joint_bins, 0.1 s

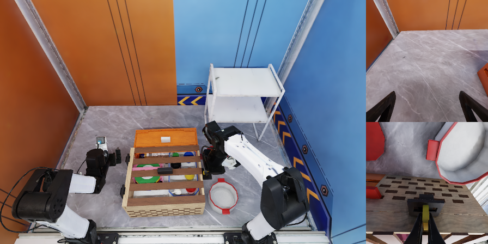R joints 25 89 71 -69 -15 107, 238 -148 138, -5 24 -97, -99 -14 1, 8. L joints -3 92 21 45 -11 0, 383 320 82, 90 16 -41, 13 -99 -9, 97. Camera -140 -52 891, 65 0 -76, -1 -100 -1

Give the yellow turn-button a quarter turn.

128 128 128 128 128 95 9 128 128 128 128 128 128 254
